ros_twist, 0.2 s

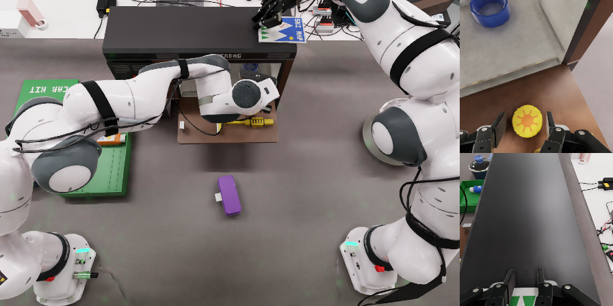R 664 -124 409, 1 64 -77, 100 -2 0, 32. L 493 -126 182, 45 -17 -88, -33 -94 1, 53. Camera -57 0 1049, 39 -4 -92, -3 -100 3

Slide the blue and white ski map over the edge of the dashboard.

right_twist: {linear: {x: 0.000, y: -0.014, z: 0.000}, angular: {x: 0.01, y: 0.00, z: -0.01}}
right_gripper: {position: 0.032}
left_twist: {linear: {x: -0.006, y: 0.006, z: -0.018}, angular: {x: 0.00, y: 0.00, z: 0.00}}
left_gripper: {position: 0.054}
